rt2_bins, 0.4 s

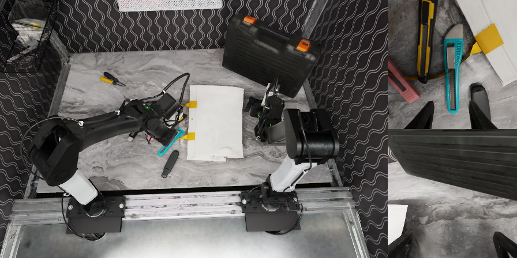R 393 -329 66, 90 -10 -43, -18 -97 -16, 95. L 237 58 74, 19 -15 -97, -61 -79 0, 45. Camera -163 -41 885, 47 -1 -88, -3 -100 -1

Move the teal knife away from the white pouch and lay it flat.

0 128 128 128 128 128 128 0 130 126 107 127 127 129 133
